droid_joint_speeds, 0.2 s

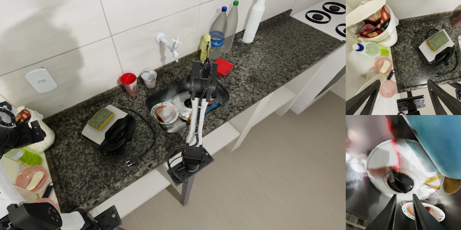R joints -43 127 80 -36 -8 83, 327 -500 93, 19 0 -98, -80 57 -15, 32. L joints 7 80 95 -79 8 14, 300 243 417, 44 -9 -90, -16 -99 2, 94. Camera -211 -8 967, 49 -30 -82, -55 -84 -1

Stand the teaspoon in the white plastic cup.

[0.21, 0.24, 0.23, -0.53, -0.19, -0.16, 0.67, 0.21, -0.11, 0.08, -0.06, -0.03, -0.07, 0.00]
